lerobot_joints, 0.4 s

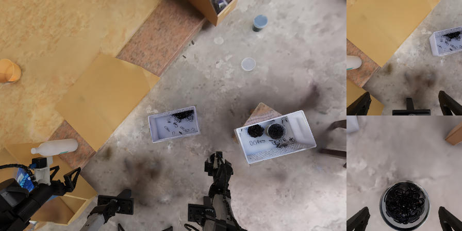R joints -14 103 17 21 -6 -13, 253 -301 82, 43 0 -90, -1 -100 0, 93. L joints 13 76 97 -84 7 11, 271 298 468, 46 -1 -89, 1 -100 1, 93. Camera 450 -202 1021, 6 16 -99, 2 -99 -16
{"right_j1.pos": -14.3, "right_j2.pos": 102.6, "right_j3.pos": 16.6, "right_j4.pos": 21.1, "right_j5.pos": -5.9, "right_j6.pos": -12.6, "right_grip.pos": 100, "left_j1.pos": 13.2, "left_j2.pos": 76.3, "left_j3.pos": 97.4, "left_j4.pos": -84.1, "left_j5.pos": 6.6, "left_j6.pos": 11.0, "left_grip.pos": 100}

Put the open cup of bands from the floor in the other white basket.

{"right_j1.pos": -14.0, "right_j2.pos": 108.2, "right_j3.pos": 16.7, "right_j4.pos": 26.6, "right_j5.pos": -5.7, "right_j6.pos": -12.3, "right_grip.pos": 100, "left_j1.pos": 13.2, "left_j2.pos": 76.3, "left_j3.pos": 97.4, "left_j4.pos": -84.1, "left_j5.pos": 6.6, "left_j6.pos": 11.0, "left_grip.pos": 100}
